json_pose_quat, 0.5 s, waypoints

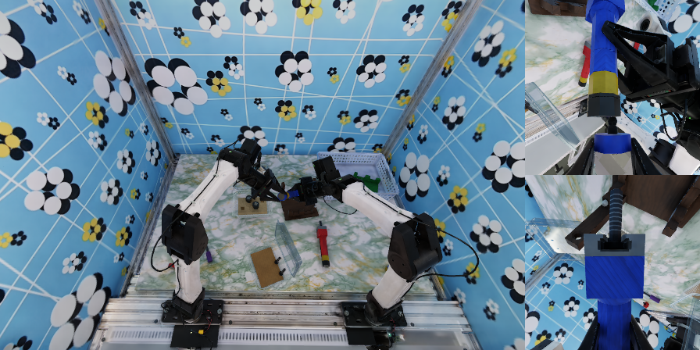R 374 -39 178, 28 67 -69, -82 -21 -54, 26. L 312 11 257, -17 -79 -59, 34 -61 72, 29. Camera -124 65 896, 64 1 -77, 1 -100 0
{"right": {"position": [0.374, -0.039, 0.178], "rotation": [0.390, -0.776, 0.491, 0.070], "gripper": 0.026}, "left": {"position": [0.312, 0.011, 0.257], "rotation": [0.425, 0.885, 0.118, -0.150], "gripper": 0.029}}

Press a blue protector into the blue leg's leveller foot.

{"right": {"position": [0.374, -0.041, 0.178], "rotation": [0.390, -0.773, 0.497, 0.066], "gripper": 0.000}, "left": {"position": [0.311, 0.016, 0.255], "rotation": [0.417, 0.891, 0.114, -0.140], "gripper": 0.000}}
